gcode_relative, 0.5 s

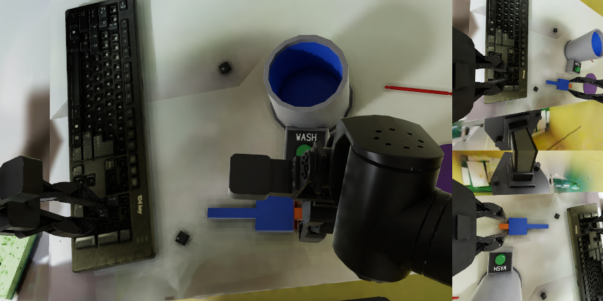R 285 -166 17, 5 30 -95, 99 -14 0, 36. L 324 152 37, 1 -47 -88, -100 -2 0, 20. Camera 117 -222 849, 31 18 -93, -9 -97 -22

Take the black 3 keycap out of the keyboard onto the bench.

T1 G91 G1 X0.0 Y0.0 Z0.0 A0.0 B0.0 C0.0 S36.3
T2 G91 G1 X-0.5 Y0.6 Z-4.6 A0.0 B0.0 C0.0 S14.7
